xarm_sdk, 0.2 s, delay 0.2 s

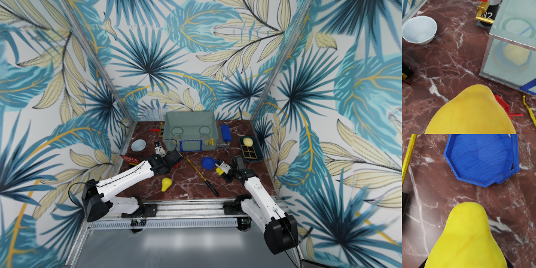R 197 -221 89, 36 34 -87, 77 -63 7, 55. L 267 171 207, 70 31 -65, 41 -91 1, 58. Camera -105 -34 923, 60 -4 -80, -3 -100 3
right.set_servo_cartesian([196.8, -221.3, 89.2, 175.6, -29.4, 52.8])
right.set_gripper_position(496)
left.set_servo_cartesian([267.0, 171.4, 206.9, 179.1, -49.6, 25.0])
left.set_gripper_position(522)

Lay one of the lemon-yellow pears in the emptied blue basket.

right.set_servo_cartesian([202.5, -206.5, 92.0, 174.3, -33.9, 40.5])
right.set_gripper_position(135)
left.set_servo_cartesian([307.4, 208.0, 210.6, 177.8, -48.1, 20.2])
left.set_gripper_position(163)
